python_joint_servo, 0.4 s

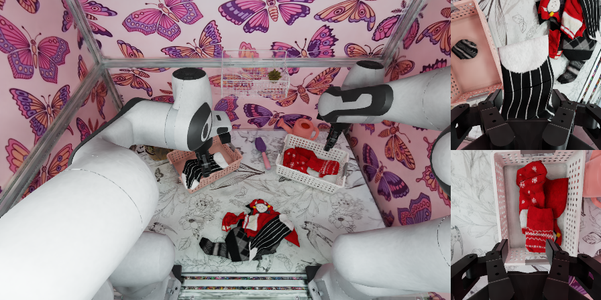R joints -3 -11 -1 -143 0 132 -112, 451 -333 232, 1 0 -100, 89 -45 1, 50. L joints 1 -44 -28 -154 -21 113 16, 292 136 301, 0 -1 -100, -95 -30 0, 65. Camera -136 61 890, 64 1 -77, 1 -100 0
right.servo_j([-0.049, -0.190, -0.013, -2.493, -0.008, 2.311, -1.948])
right.gripper.move(0.050)
left.servo_j([0.015, -0.766, -0.489, -2.696, -0.373, 1.974, 0.282])
left.gripper.move(0.065)

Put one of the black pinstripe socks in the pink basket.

right.servo_j([-0.045, -0.190, -0.017, -2.492, -0.008, 2.307, -1.948])
left.servo_j([0.046, -0.684, -0.492, -2.683, -0.351, 2.042, 0.299])
left.gripper.move(0.025)
